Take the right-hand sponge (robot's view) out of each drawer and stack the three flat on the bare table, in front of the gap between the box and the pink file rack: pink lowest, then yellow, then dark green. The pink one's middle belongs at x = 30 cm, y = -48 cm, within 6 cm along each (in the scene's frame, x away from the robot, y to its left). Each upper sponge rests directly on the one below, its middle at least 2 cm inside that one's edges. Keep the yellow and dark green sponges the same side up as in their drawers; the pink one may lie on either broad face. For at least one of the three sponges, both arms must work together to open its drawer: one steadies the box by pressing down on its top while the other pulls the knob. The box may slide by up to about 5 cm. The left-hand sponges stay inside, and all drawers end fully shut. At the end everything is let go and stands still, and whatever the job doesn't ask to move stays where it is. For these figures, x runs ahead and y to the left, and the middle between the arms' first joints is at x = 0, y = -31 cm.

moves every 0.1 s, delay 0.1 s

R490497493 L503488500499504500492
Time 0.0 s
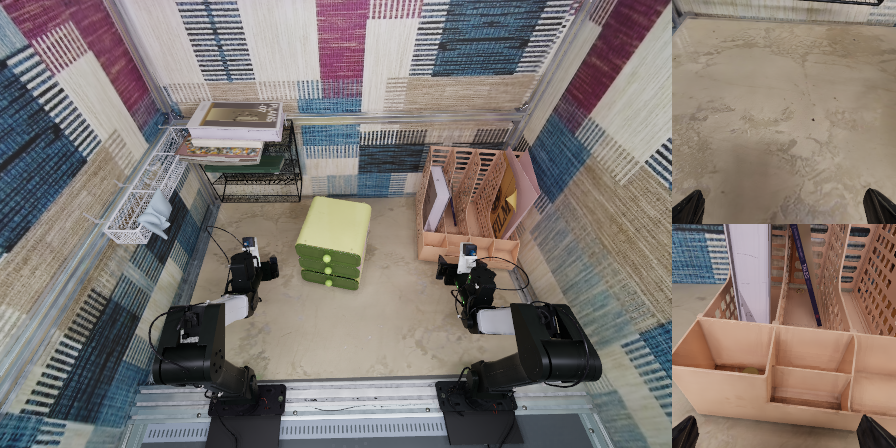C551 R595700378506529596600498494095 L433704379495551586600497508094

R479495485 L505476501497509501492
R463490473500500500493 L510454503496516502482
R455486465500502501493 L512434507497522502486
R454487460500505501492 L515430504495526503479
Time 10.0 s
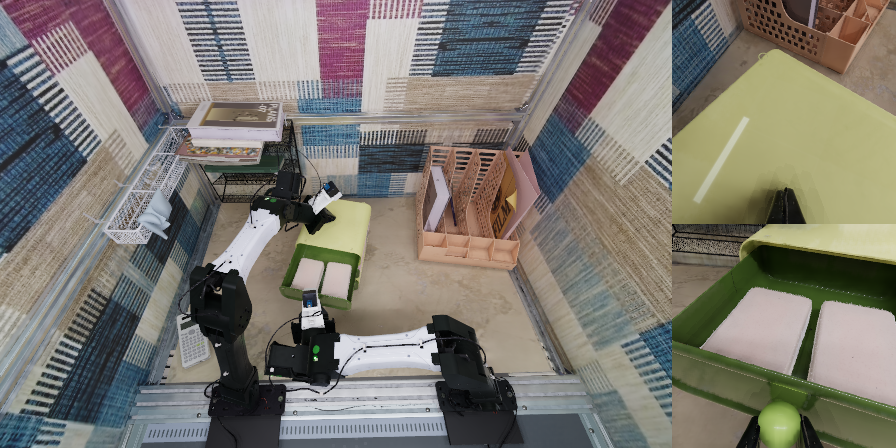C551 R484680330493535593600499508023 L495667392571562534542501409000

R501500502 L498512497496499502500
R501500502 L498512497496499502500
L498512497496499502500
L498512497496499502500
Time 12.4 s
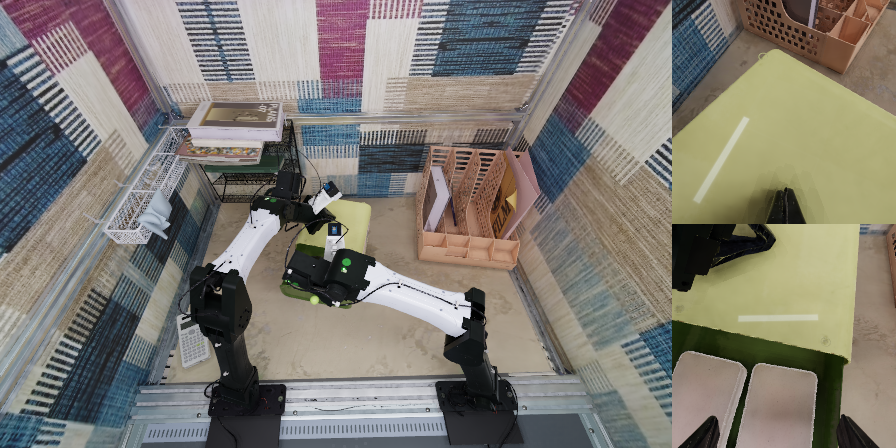C551 R500662353506570572600498493073 L495667392571562534542501409000

R500548501484511500509 L498512497496499502500
R498544495486512503505 L498512497496499502500
R499527494490510504500 L498512497496499502500
R499515494493507504500 L498512497496499502500
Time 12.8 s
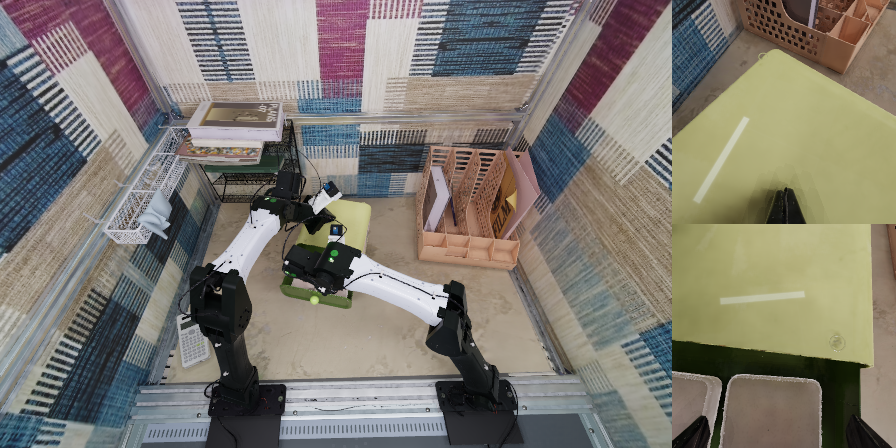C551 R500675353514577563599494485082 L495667392571562534542501409000

R500508496495505504500 L498512497496499502500
R499506497496503503500 L498512497496499502500
R499505497496503503500 L498512498496499502500
R499505498496502502500 L498512497496499502500
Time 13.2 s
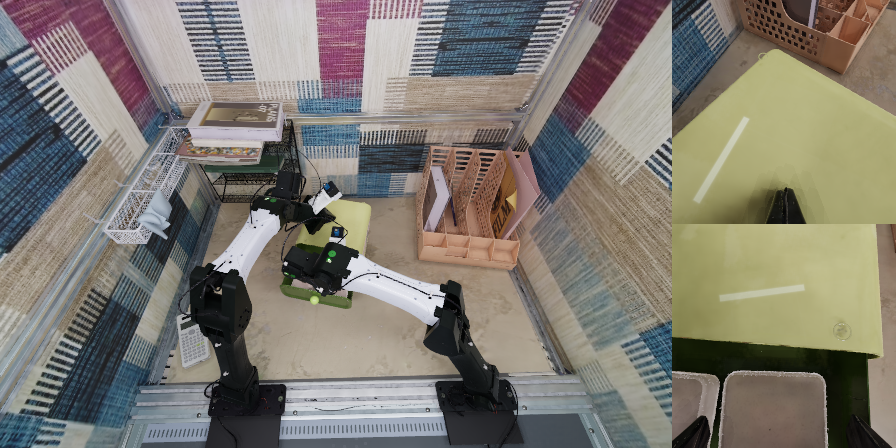C551 R500675353514578561598496483082 L495667392571562534542501409000

R499504498497502502500 L498512497496499502500
R499504499 L498512497496499502500
R499504499 L498512497496499502500
R499503499 L498512497496499502500
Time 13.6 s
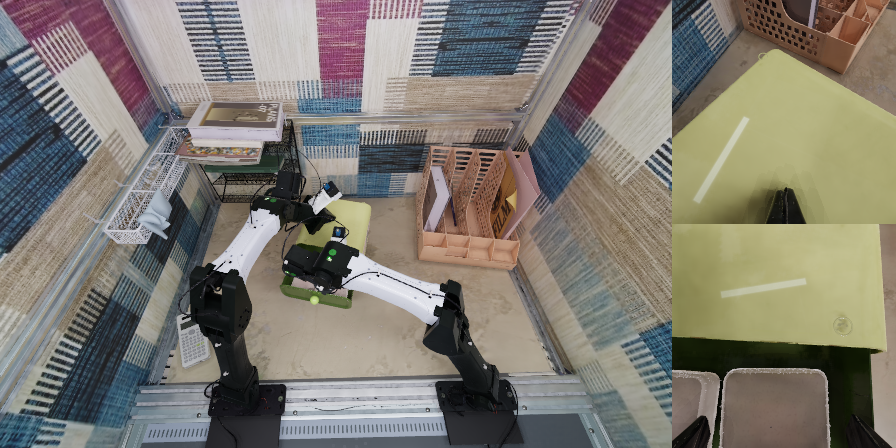C551 R500676353514580559598497481082 L495667392571562534542501409000

L498512497496499502500
L498512497496499502500
L498512497496499502500
L498512497496499502500
R500506500 L498512497496499502500
R500513500500498500500 L498512497496499502500
R500517500 L498512497496499502500
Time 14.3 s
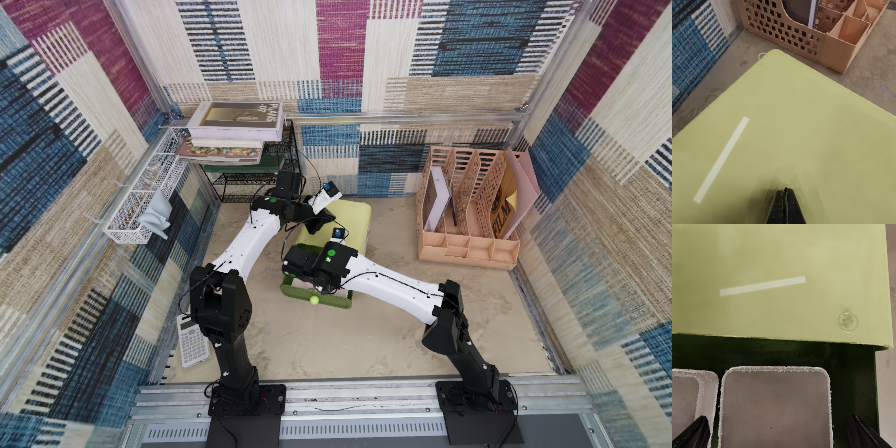C551 R500678352514580558598497481082 L495667392571562534542501409000

R500514500 L498512497496499502500
R503508499 L497512498496499503500
R505507498 L497512499496499503500
R505503498 L497512499496498503500
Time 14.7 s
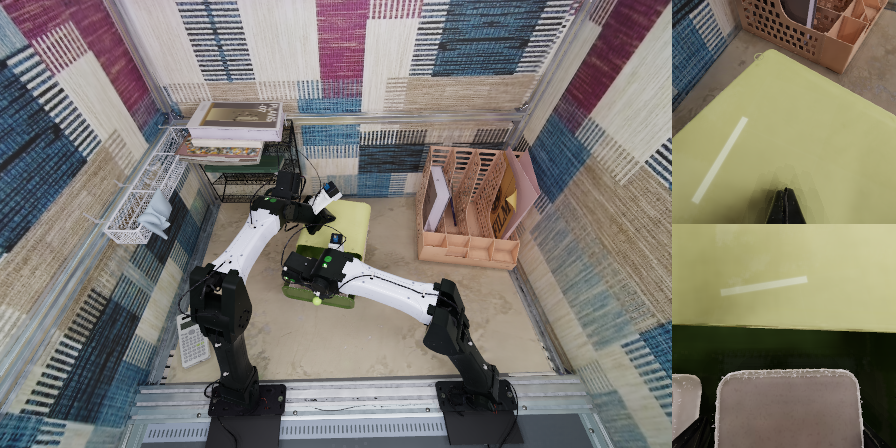C551 R499684353513580559598498481082 L495667391571562533542500409000

R506501498 L497512499496498503500
R506499498500499499481 L498512499496498503500
R506499498500499499481 L498512499496498503500
R506498498500499499489 L498511499496498503500
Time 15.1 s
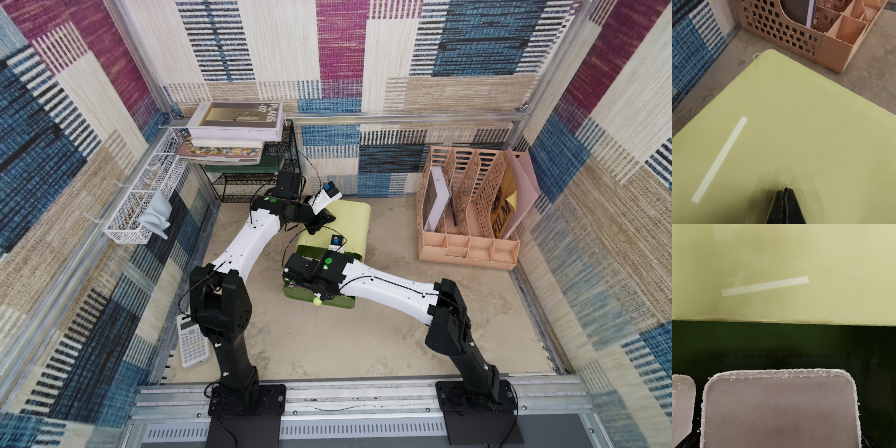C551 R498685353513580559598499481064 L495667391571562533542500409000

R507497497 L497512499497498503500
R506497497 L497512499496498503500
R505498498 L497512499496498503500
R503483498502496498500 L498512499496498503500
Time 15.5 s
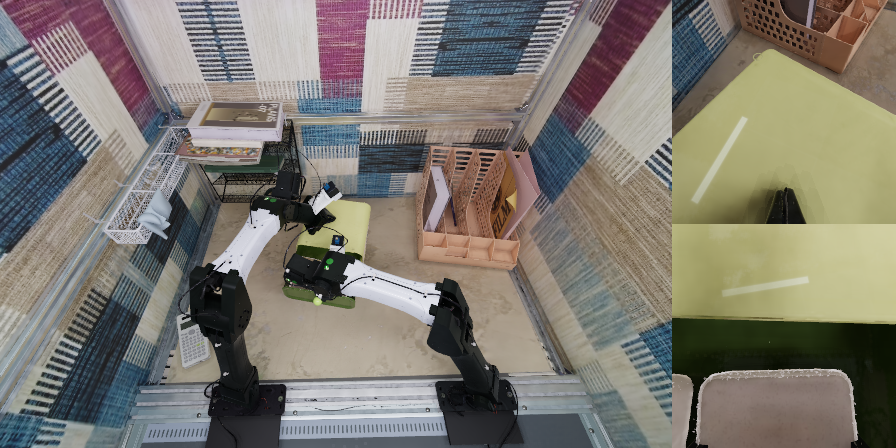C551 R499685353513580559598498481063 L495667391571562533542500409000

R502469498504493498500 L498512499496498503500
R499449499508490499500 L497512499496498503500
R497431501512488501500 L497512499497498503500
R498420501515487503500 L497512499496498503500
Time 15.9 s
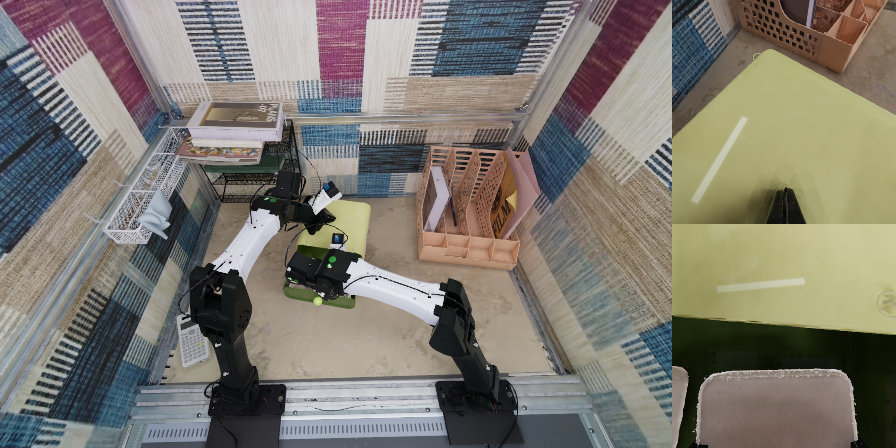C551 R501678353512579561599494488063 L495667391571562533542500409000

R500418500516486502500 L497512499496498503500
R521437504511489500500 L498512499496498503500
R542456509507492499500 L497512499496498503500
R560475513502496500500 L498512499496498503500
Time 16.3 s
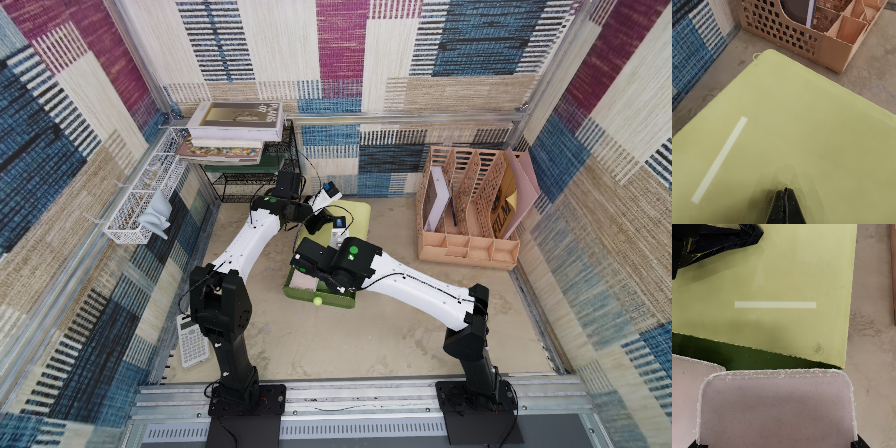C551 R507659351504573568600494501063 L495667391571562533542500409000

R564484518500498502500 L498512499496498503500
R559488520498499505500 L497512499496498503500
R552493518497497506500 L497512499496498503500
R550495517497496506500 L498512499496498503500
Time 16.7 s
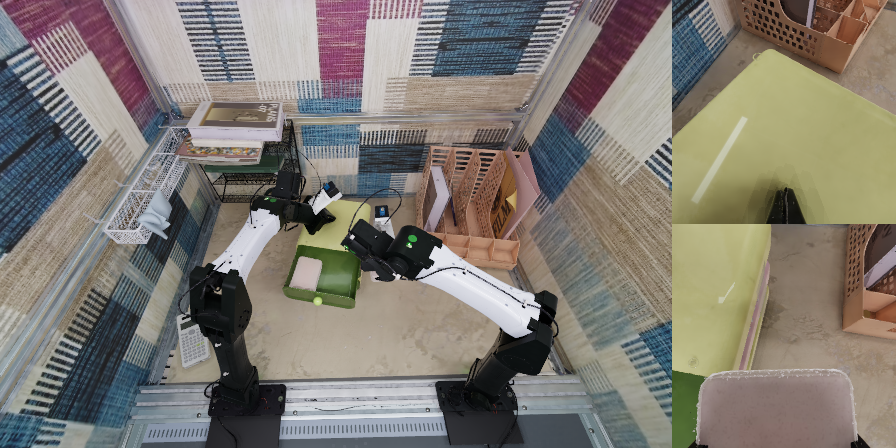C551 R534656356508576565600491498063 L495667391571562533542500409000

R550495517497495506500 L498512499496498503500
R547501517497495506500 L498512499496498503500
R544509517498494506500 L498512499497498503500
R523532515499493505500 L497512499496498503500
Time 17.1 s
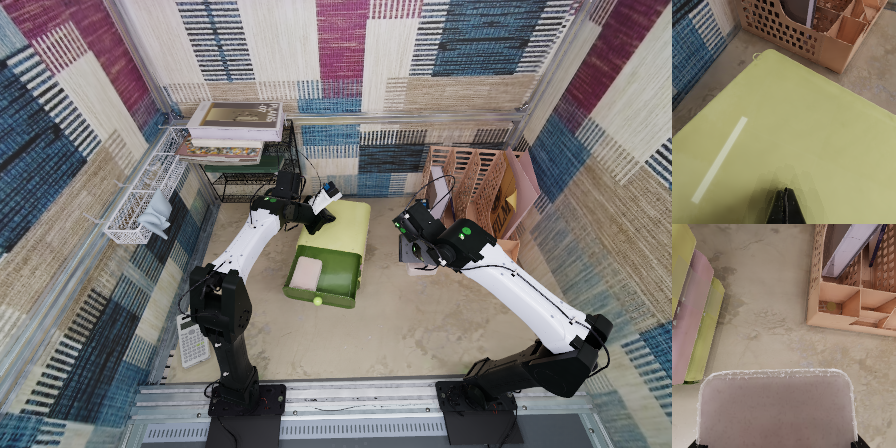C551 R557658359509581558600493496063 L495667391571562533542500409000

R503548514501492505500 L498512499496498503500
R485558514504493506500 L497512499496498503500
R479558518507494507500 L498512499496498503500
R478554521510497509500 L497512499496498503500
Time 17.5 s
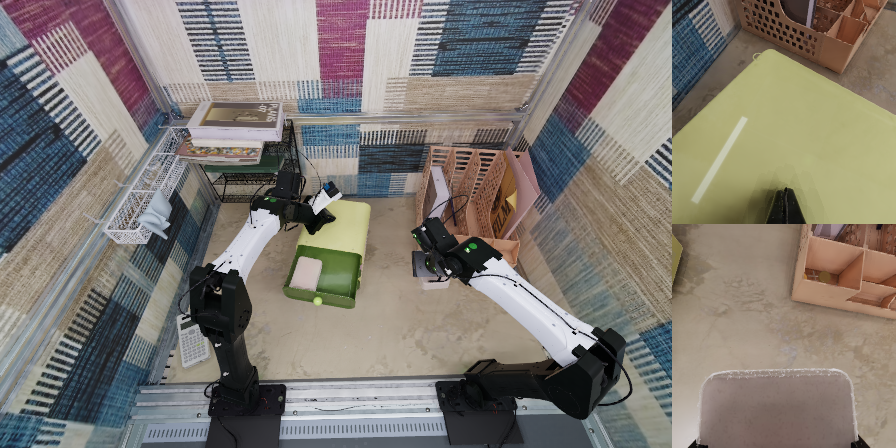C551 R563682356509586550599489501063 L495667391571562533542500409000

R478549523512498510500 L497512499496498503500
R477548525513499510500 L497512499496498503500
R477549525513499509500 L498512499496498503500
R478543526512499509500 L498512499496498503500
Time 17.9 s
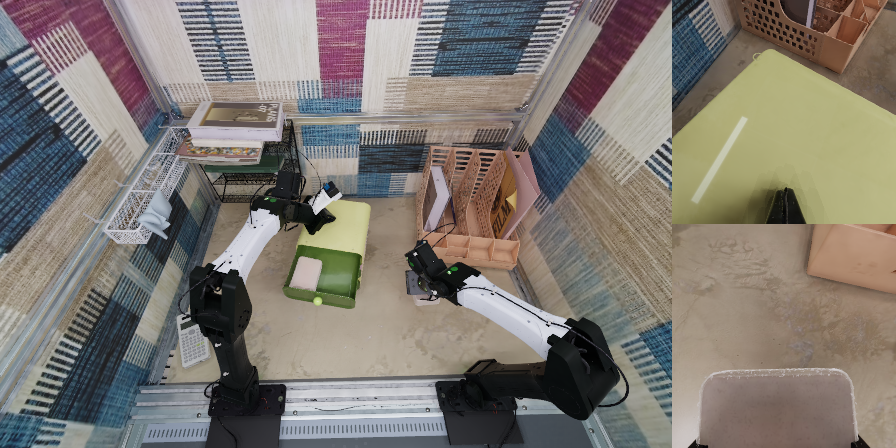C551 R563704356507585551600490502063 L495667391571562533542500409000

R480535525511500508500 L497512499496498503500
R480512525512500509500 L497512499496498503500
R481497524511499508500 L497512499496498503500
R483490521510500507500 L498512499496498503500
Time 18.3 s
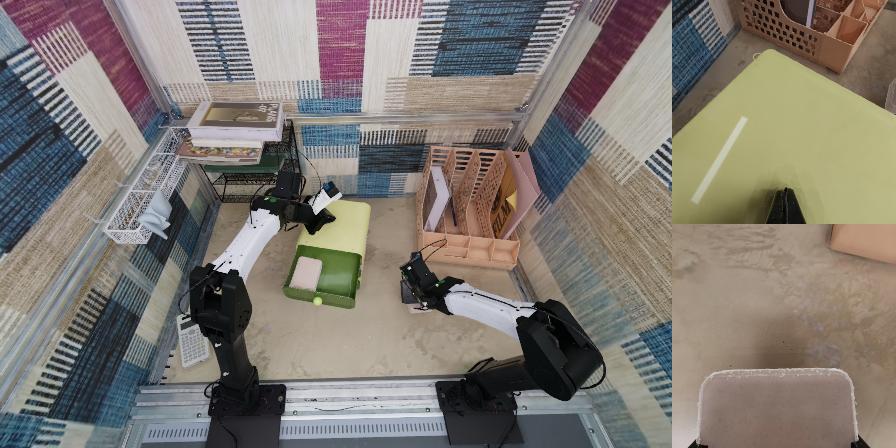C551 R561715357506584554600492502063 L495667391571562533542500409000

R486491517507500506500 L498512499496498503500
R488493514506500505500 L497512499496498503500
R489494513505500504500 L497512499496498503500
R490495512505500504500 L498512499496498503500
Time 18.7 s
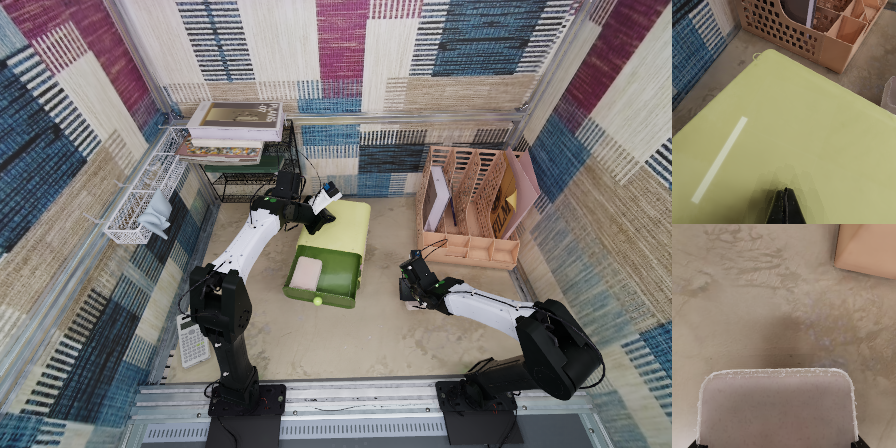C551 R560714360504582557600495501063 L495667391571562533542500409000

R492495509503500503500 L498512499496498503500
R494494507503500503500 L497512499496498503500
R495495505 L497512499497498503500
R496496503 L498512499496498503500
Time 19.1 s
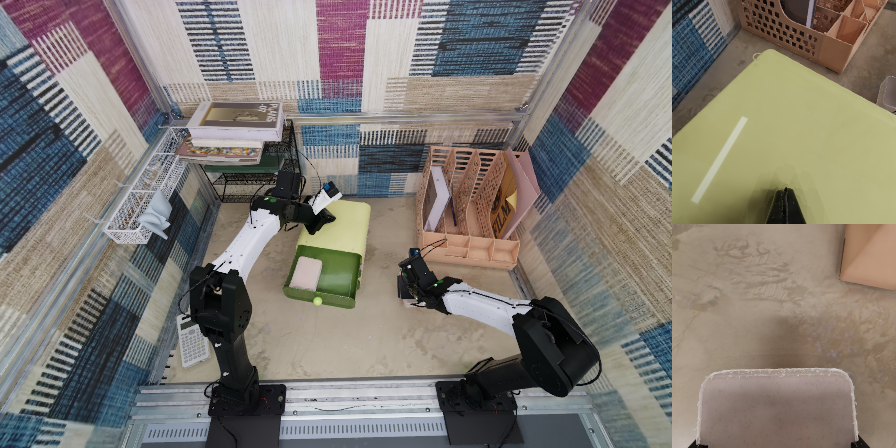C551 R558713361502581559600496501063 L495667391571562533542500409000

R498498501 L498512499496498503500
L497512499496498503500
L497512499497498503500
L498512499496498503500
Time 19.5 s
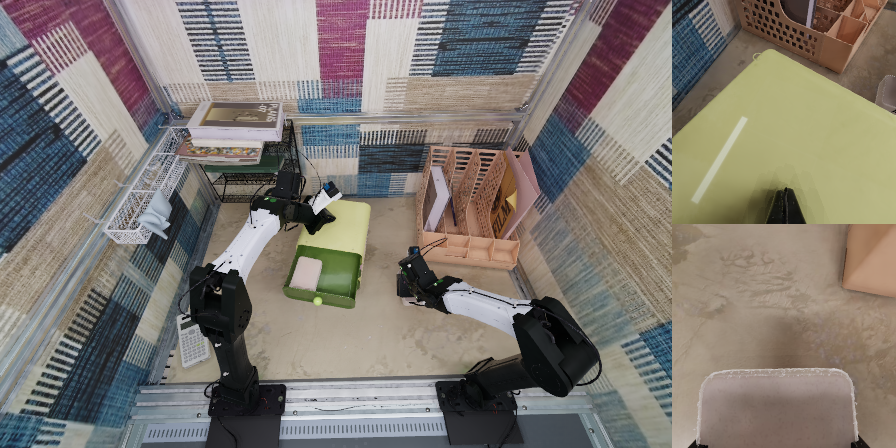C551 R558712362501580560600498501063 L495667391571562533542500409000

L498512499496498503500
L497512499496498503500
L497511499497498503500
L498511499497498503500
L498512499496498503500
L497512499496498503500
L497512499496498503500
R501510499 L498512499496498503500
R501520499 L498512499496498503500
R501528500 L497512499496498503500
R502532498500501500500 L497512499496498503500
R501527499 L498512499497498503500
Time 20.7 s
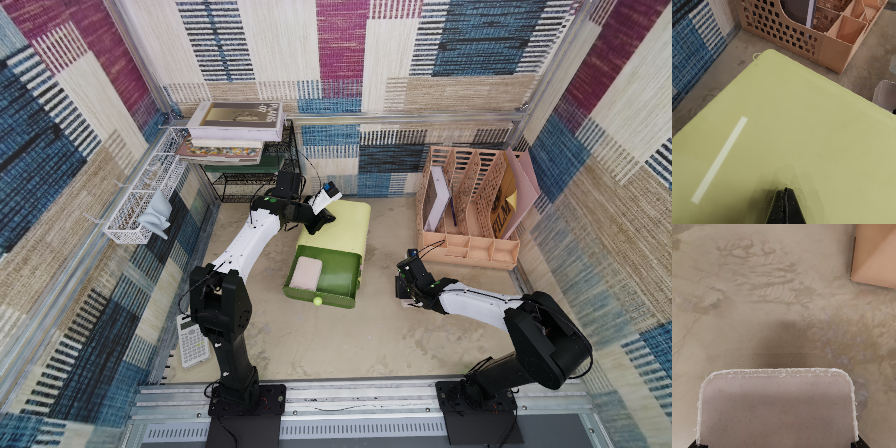C551 R557717362502581559600497501063 L495667391571562533542500409000

R500519501 L498512499496498503500
R500510502503501501500 L498512499496498503500
R501506500 L497511499497498503500
R502504499501501500529 L497512499496498503500
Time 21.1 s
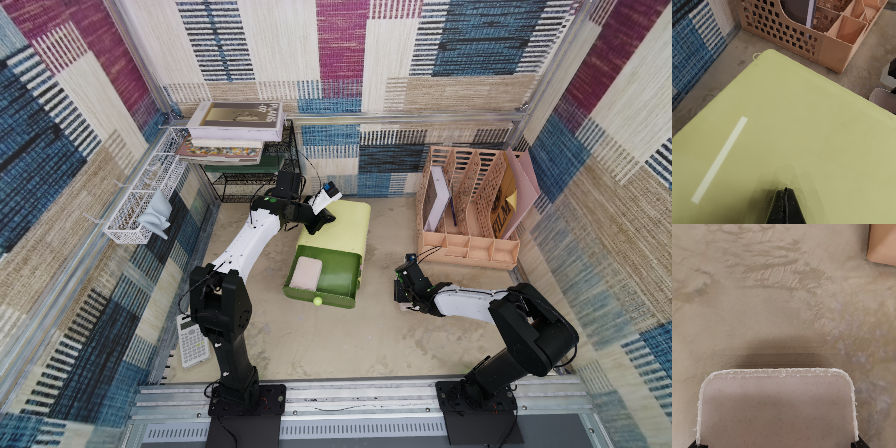C551 R557723362501581559600498501063 L495667391571562533542500409000

R504505498500501499529 L497512499496498503500
R505505497500501499515 L498511499496498503500
R505505497 L498512499496498503500
R505505497 L498512499496498503500
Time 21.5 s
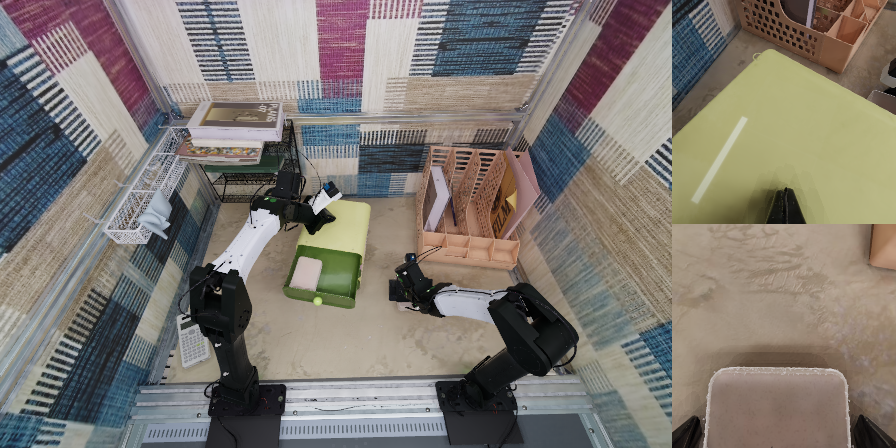C551 R557723363501580560600499501091 L495667391571562533542500409000

R504503498 L497512499496498503500
R503492488 L498512499496498503500
R502481477 L498512499496498503500
R501466460 L497512499496498503500
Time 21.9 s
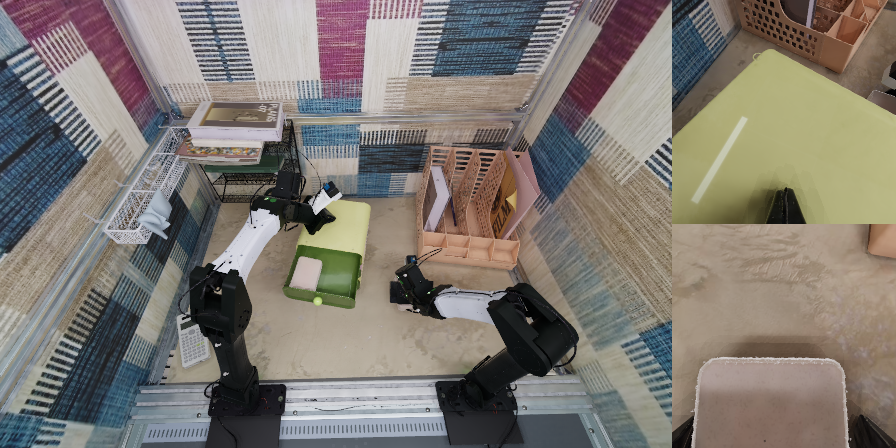C551 R557723361501580560600498501091 L495667391571562533542500409000

R501455450 L497512499497498503500
R492458445501501498500 L498511499497498503500
R485468443500502496500 L498512499496498503500
R475476447501504495500 L497512499496498503500
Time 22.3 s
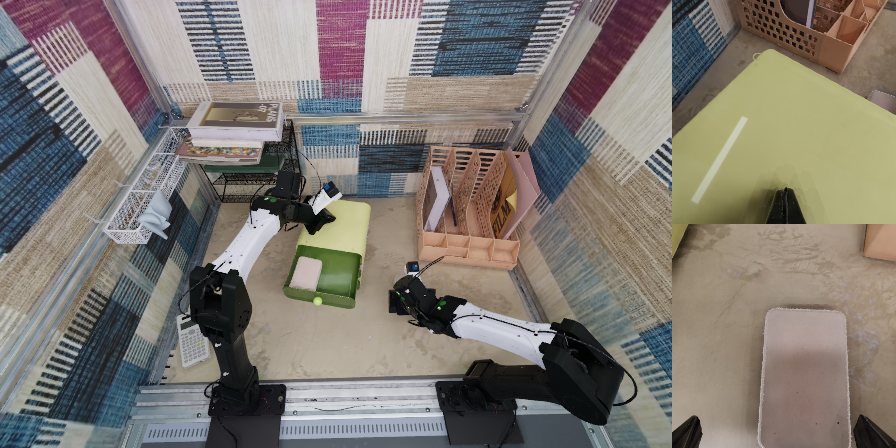C551 R549709344494577563600501507091 L495667391571562533542500409000

R470472454505506496500 L497512499496498503500
R467468460508508498500 L498512499497498503500
R468468462509509498500 L497512499496498503500
R469467463510509498500 L497512499496498503500
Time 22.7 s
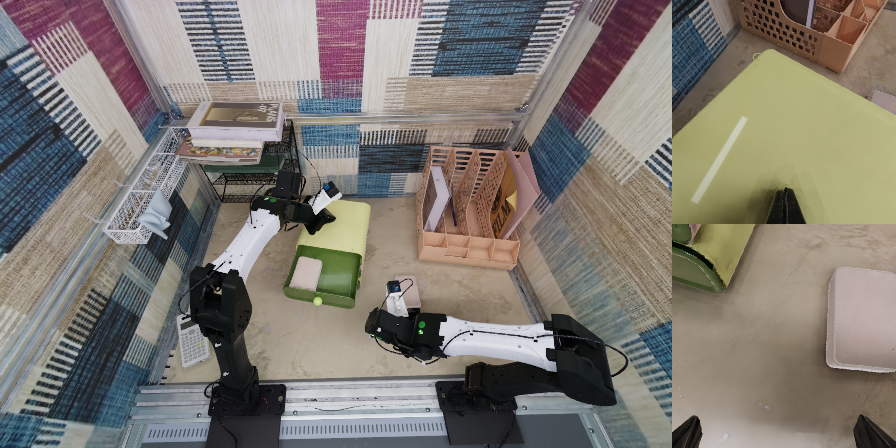C551 R532701328493575566599500510091 L495667391571562533542500409000

R469466464511508498500 L497512499496498503500
R467465469512507498500 L497512499496498503500
R464464475514507498500 L498512499496498503500
R459465491516506498483 L498512499496498503500
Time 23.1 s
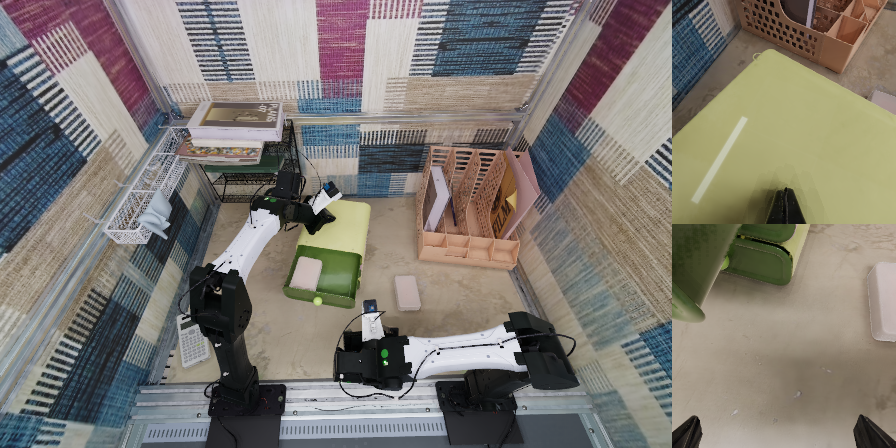C551 R514693315493569572600502508091 L495667391571562533542500409000

R455466503517505497483 L497512499496498503500
R452467516518504496476 L497512499496498503500
R449466522519503496484 L498512499496498503500
R459470533518502495482 L498512499497498503500
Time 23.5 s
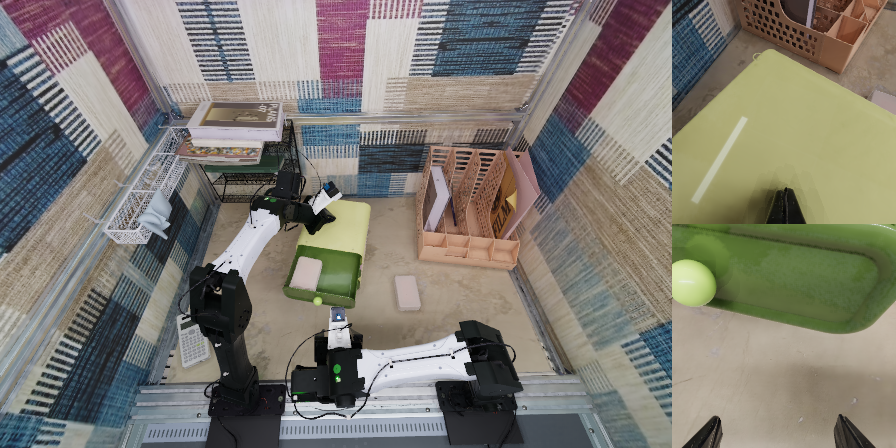C551 R493686314493559581600505505060 L495667391571562533542500409000

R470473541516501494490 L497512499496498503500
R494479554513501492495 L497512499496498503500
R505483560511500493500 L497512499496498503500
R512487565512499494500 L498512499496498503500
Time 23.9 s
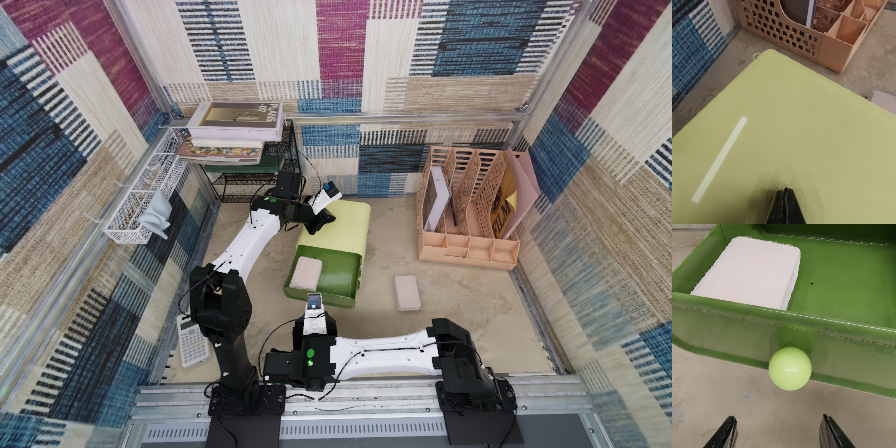C551 R486683328496550587600503503050 L495667391571562533542500409000

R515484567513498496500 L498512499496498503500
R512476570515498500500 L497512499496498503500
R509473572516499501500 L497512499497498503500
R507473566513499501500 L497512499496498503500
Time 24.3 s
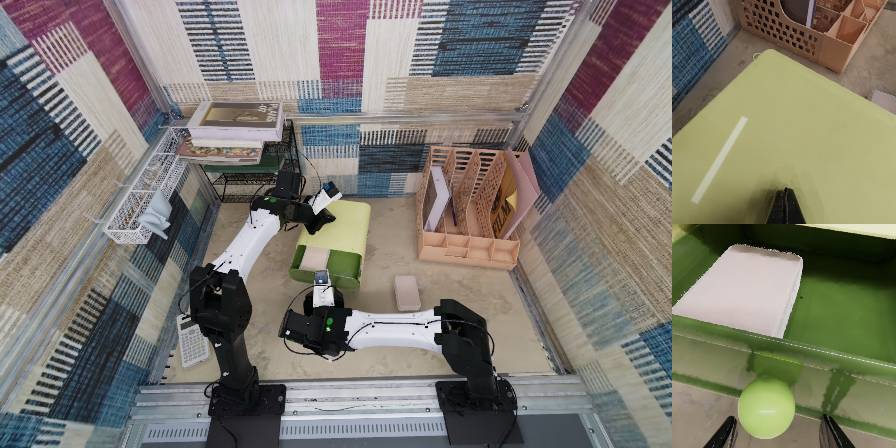C551 R492686348498543590600497504050 L495667391571562533542500409000

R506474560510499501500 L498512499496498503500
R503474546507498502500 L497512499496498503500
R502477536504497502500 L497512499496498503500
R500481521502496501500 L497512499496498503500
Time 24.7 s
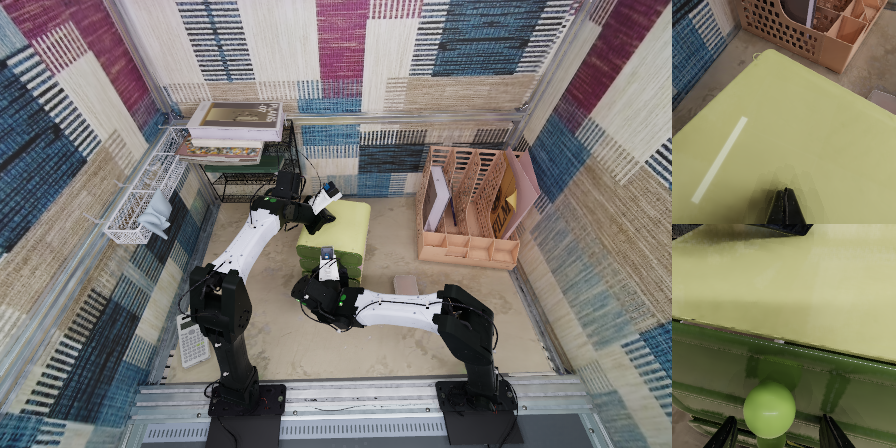C551 R494684363499536593600496503050 L495667392571562533542500409000

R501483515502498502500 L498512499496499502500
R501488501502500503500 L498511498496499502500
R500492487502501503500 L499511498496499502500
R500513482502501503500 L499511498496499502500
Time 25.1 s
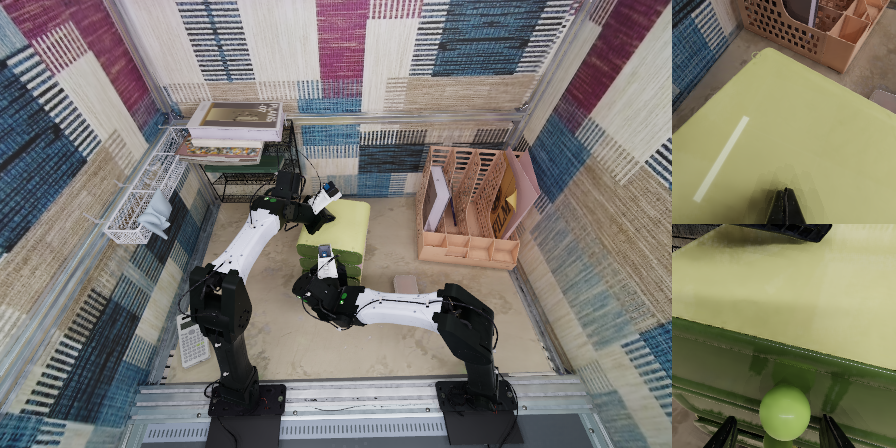C551 R492684364496537593600496505050 L495667392571562533542501409000

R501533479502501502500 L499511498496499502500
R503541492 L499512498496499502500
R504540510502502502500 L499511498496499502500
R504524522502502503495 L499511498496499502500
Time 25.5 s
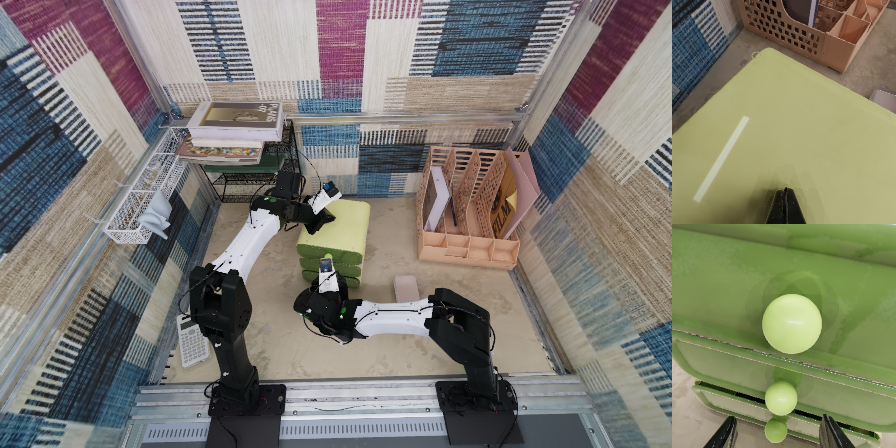C551 R493696358495537593600496507050 L495667392571562533542501409000

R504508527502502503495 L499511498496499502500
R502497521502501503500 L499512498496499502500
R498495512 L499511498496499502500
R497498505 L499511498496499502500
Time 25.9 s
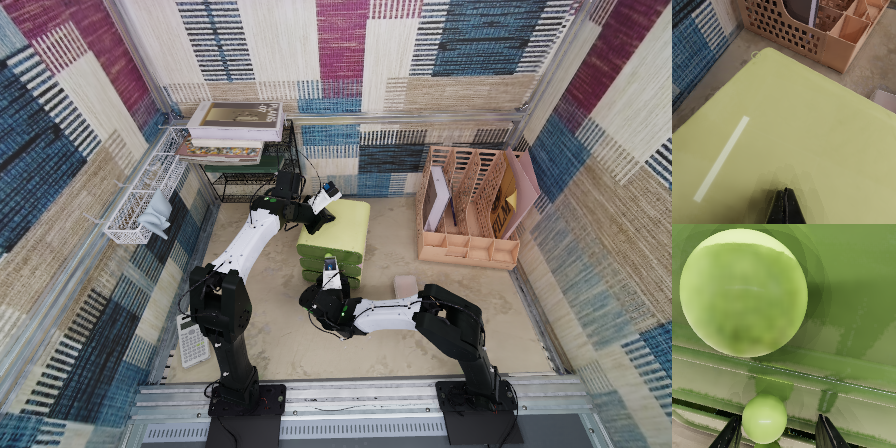C551 R494699364497535594600499503046 L495667392571562534542501409000

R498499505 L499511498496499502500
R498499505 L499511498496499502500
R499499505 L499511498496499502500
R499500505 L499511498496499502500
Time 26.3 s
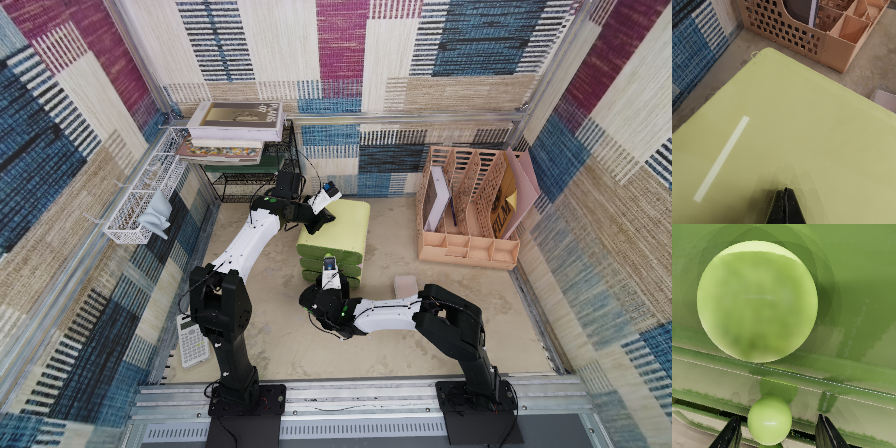C551 R494699364497534594600498504046 L495667392571562534542501409000

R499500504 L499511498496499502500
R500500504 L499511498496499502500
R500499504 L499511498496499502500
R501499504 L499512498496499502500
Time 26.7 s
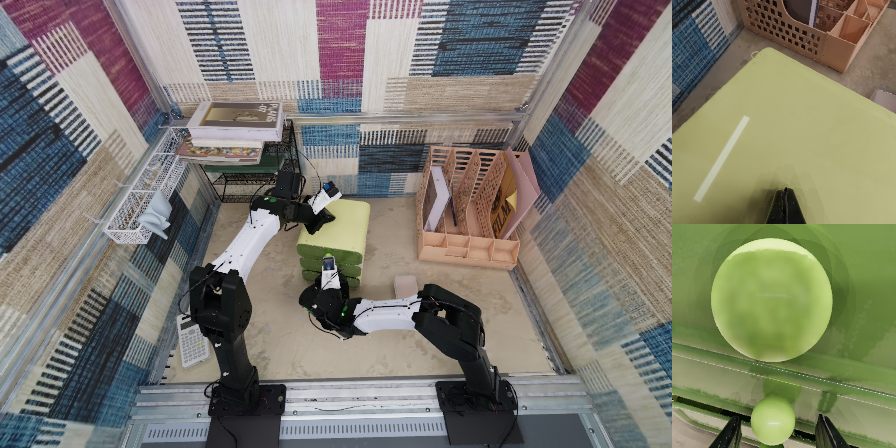C551 R494699364496534594600498505046 L495667392571562534542501409000

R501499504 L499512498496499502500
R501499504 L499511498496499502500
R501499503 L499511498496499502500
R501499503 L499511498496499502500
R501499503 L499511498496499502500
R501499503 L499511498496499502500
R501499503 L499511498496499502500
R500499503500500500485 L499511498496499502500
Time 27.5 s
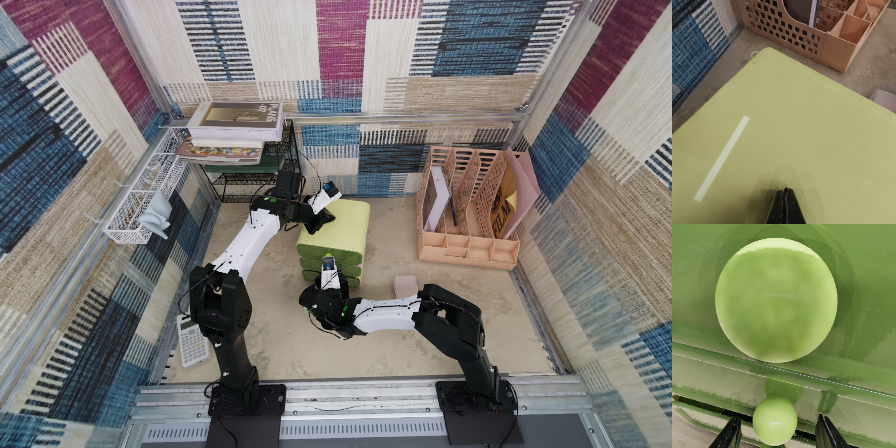C551 R493699364496535594600498506046 L495667392571562534543501409000

R498499503500499500485 L499511498496499502500
R498498502500499500492 L499511497496499502500
R497498500 L499511497496500502500
R498497500500500501479 L499512497496500502500
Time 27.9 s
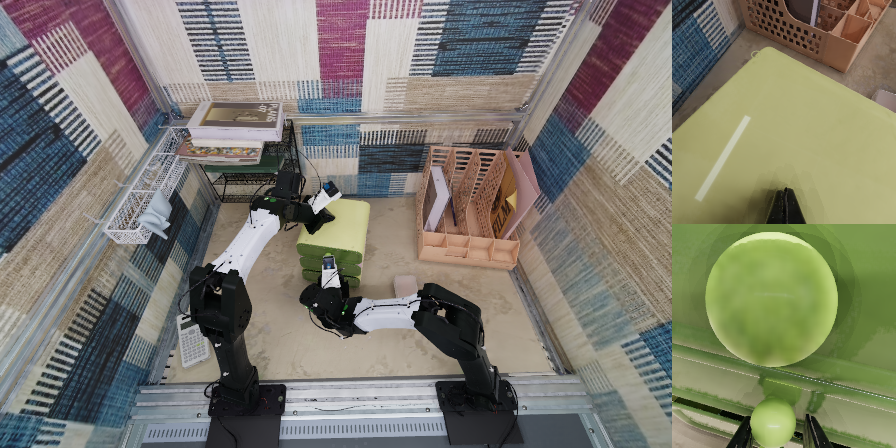C551 R493699365495535594600498506031 L494667392570562534543501410000

R498497500500500501479 L500511497495500502500
R501497499501501499487 L500512497495500502500
R501497499501501499487 L500511497495500501500
R501497499501501499487 L500511497496500501500
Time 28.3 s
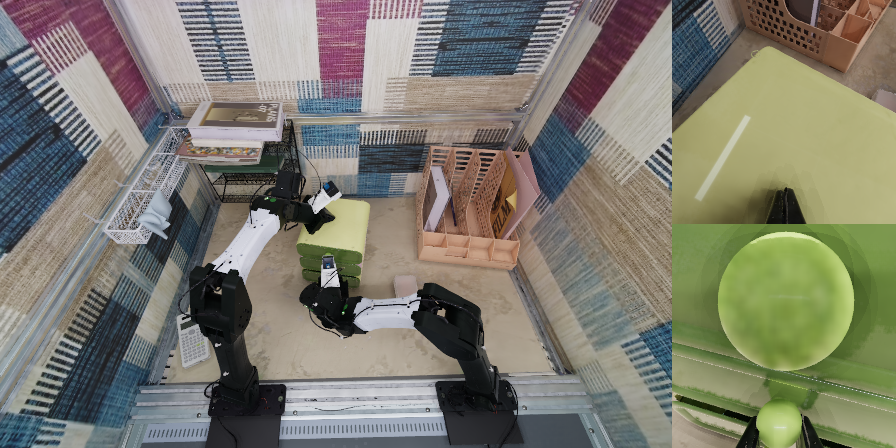C551 R493699365494535593600499507023 L494667392570563534543501410000

R499497489 L500511496496500501500
R497497479 L500511496496500501500
R494497459 L500511496496500501500
R493497442 L500511497496500501500
R491497426 L500512497496500501500
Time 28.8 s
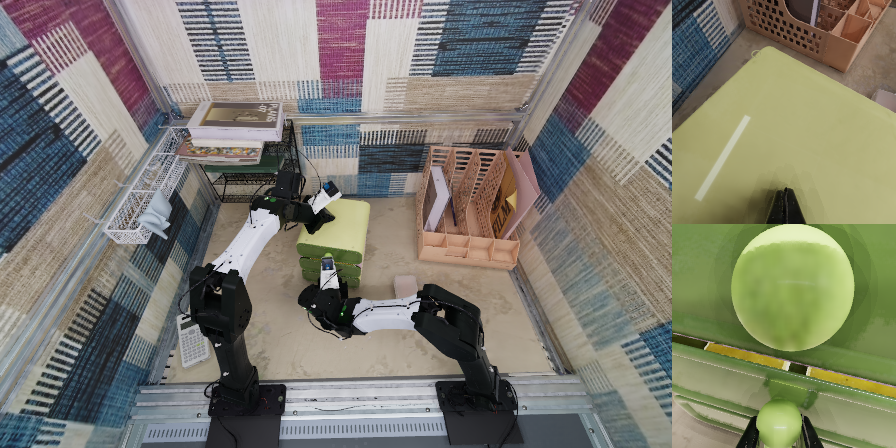C551 R491699360495536593600499506023 L494667392570563534543501410000

R490497420 L500511497496500501500
R491497422 L500511497496500502500
R492497426 L500511497496500502500
R496497439 L500511497496500501500
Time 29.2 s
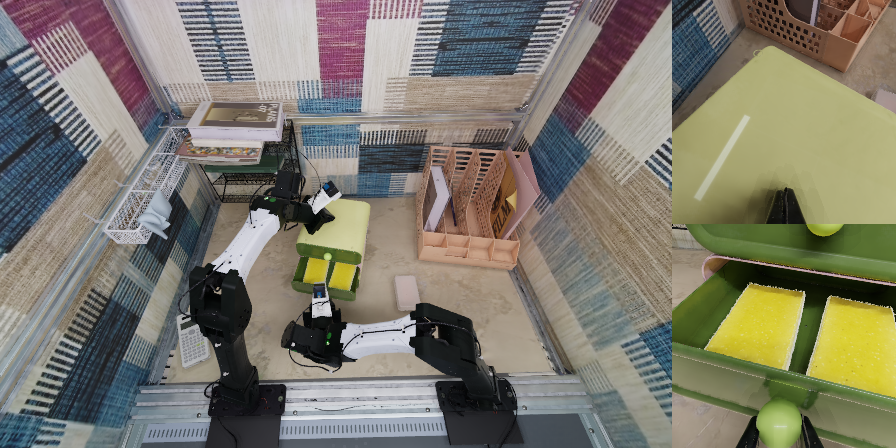C551 R487699339496536593600499505023 L494667392570563534543501410000

R499497450 L500511497496500501500
R503497466 L501511497496500501500
R505497477 L501511497496500501500
R506497484 L501511497496500501500
